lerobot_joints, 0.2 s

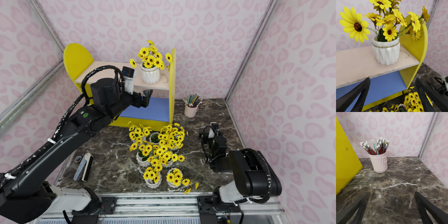R joints -2 90 14 63 0 0, 374 -314 112, 97 -2 -25, -2 -100 -1, 94. L joints -38 84 93 -22 -11 -1, 387 56 440, 88 -43 -22, -44 -90 -1, 93. Camera -44 -56 799, 64 -1 -77, -1 -100 0
{"right_j1.pos": -1.7, "right_j2.pos": 90.2, "right_j3.pos": 13.8, "right_j4.pos": 62.8, "right_j5.pos": -0.2, "right_j6.pos": 0.5, "right_grip.pos": 100, "left_j1.pos": -37.5, "left_j2.pos": 83.8, "left_j3.pos": 93.4, "left_j4.pos": -22.2, "left_j5.pos": -11.2, "left_j6.pos": -1.0, "left_grip.pos": 99}

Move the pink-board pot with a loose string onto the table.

{"right_j1.pos": -1.7, "right_j2.pos": 90.2, "right_j3.pos": 13.8, "right_j4.pos": 62.8, "right_j5.pos": -0.2, "right_j6.pos": 0.5, "right_grip.pos": 100, "left_j1.pos": -37.2, "left_j2.pos": 84.3, "left_j3.pos": 95.5, "left_j4.pos": -22.7, "left_j5.pos": -13.8, "left_j6.pos": -1.8, "left_grip.pos": 100}
